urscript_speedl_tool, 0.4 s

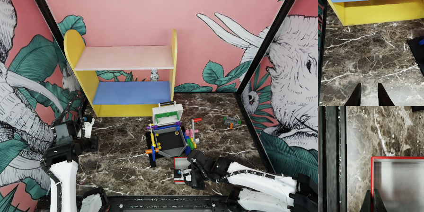R 133 825 210, -44 90 0, 2 1 100, 4. L -301 655 348, 6 77 64, 100 0 -10, 24. Camera 878, 0 77 64, 100 0 0

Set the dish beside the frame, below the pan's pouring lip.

speedl(in_tool([0.019, -0.004, 0.017, 0.05, 0.03, -0.16]), a=5) # right
rq_move(255) # right
speedl(in_tool([0.000, 0.000, 0.000, 0.00, 0.00, 0.00]), a=5) # left
rq_move(190) # left
